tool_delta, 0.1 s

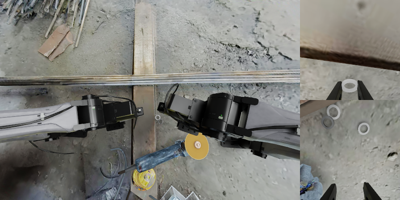R 124 479 9, -3 100 0, 32 1 95, 40. L -148 540 13, 3 100 -2, 19 -3 -98, 24. Camera 564, -2 99 17, 100 3 0

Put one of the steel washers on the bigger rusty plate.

R500500500500500500499 L494493449500499503494
